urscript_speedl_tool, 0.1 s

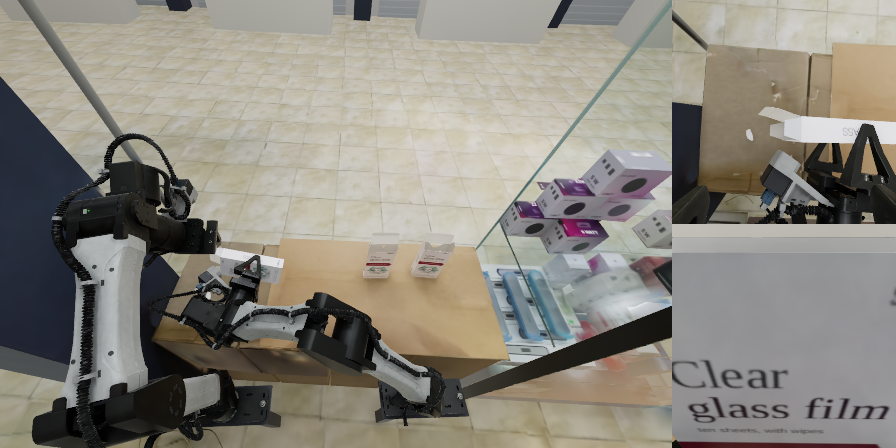R -213 662 366, 16 16 97, 26 -96 12, 81. L -303 499 344, 1 88 47, 100 -1 1, 94. Camera 803, 1 78 62, 100 -1 0

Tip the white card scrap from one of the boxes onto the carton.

speedl(in_tool([-0.069, 0.040, 0.006, 0.06, 0.00, 0.06]), a=5) # right
rq_move(40) # right
speedl(in_tool([0.000, 0.000, 0.000, 0.00, 0.00, 0.00]), a=5) # left
rq_move(0) # left
